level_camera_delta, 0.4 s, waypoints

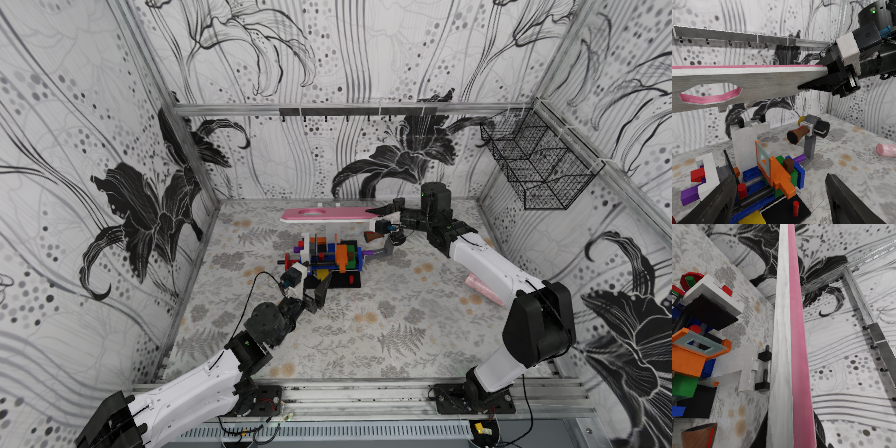R 95 597 536, -88 27 40, 0 -83 55, 14. L -54 635 372, 52 -6 85, 85 0 -52, 64. Camera 895, 0 77 64, 100 1 0

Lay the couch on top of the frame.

R497516502498499498486 L500500500500500500501
